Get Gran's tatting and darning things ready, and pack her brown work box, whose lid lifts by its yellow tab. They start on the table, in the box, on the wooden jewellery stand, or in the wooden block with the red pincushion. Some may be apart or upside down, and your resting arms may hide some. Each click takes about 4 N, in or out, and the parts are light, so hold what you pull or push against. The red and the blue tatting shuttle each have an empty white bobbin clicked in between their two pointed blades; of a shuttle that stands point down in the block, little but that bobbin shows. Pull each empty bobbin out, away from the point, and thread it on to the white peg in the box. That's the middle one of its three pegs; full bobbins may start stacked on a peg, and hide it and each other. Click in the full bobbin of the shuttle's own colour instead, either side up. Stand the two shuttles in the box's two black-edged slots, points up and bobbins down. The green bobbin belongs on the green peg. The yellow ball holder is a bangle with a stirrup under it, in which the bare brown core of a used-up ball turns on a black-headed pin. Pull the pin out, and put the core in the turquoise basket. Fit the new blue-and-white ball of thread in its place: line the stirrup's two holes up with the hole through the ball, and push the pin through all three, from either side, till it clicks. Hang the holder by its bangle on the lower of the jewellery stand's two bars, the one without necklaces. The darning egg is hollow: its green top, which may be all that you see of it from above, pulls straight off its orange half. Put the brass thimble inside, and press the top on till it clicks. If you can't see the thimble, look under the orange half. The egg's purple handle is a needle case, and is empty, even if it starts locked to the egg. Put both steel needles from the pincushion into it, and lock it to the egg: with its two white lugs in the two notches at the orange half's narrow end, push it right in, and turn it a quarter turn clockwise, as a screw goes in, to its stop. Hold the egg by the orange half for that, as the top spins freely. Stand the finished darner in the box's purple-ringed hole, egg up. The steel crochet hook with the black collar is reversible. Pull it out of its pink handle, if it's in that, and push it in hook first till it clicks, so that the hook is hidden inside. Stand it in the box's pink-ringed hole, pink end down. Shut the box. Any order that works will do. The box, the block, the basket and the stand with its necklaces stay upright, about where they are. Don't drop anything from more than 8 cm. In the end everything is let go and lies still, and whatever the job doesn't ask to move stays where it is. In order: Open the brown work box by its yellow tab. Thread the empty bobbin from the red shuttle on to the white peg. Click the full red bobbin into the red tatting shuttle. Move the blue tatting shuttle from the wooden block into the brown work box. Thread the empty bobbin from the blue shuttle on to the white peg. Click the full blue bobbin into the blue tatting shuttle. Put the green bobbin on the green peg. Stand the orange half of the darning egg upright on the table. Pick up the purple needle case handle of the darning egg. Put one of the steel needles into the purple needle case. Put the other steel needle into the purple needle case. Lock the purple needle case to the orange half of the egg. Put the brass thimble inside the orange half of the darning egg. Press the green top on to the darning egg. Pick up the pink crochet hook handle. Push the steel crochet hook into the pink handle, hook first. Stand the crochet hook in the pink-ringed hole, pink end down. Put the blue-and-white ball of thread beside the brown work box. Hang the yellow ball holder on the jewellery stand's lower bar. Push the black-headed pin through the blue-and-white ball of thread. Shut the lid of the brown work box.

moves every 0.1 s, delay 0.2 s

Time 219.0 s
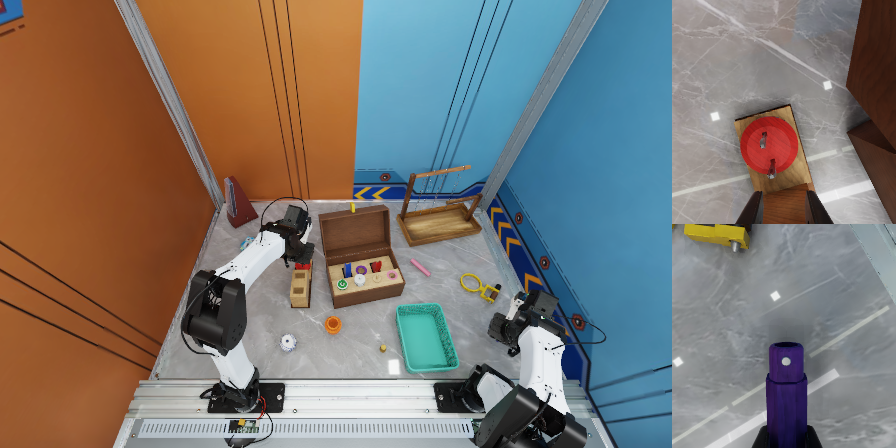C549 R620706321518593531584502446019 L472694380514592537596496473025

R474442526508490502490 L498503496
R467444528511485502490 L499502497
R461443531514481501490 L498502497
R454442536519475501490 L498502497
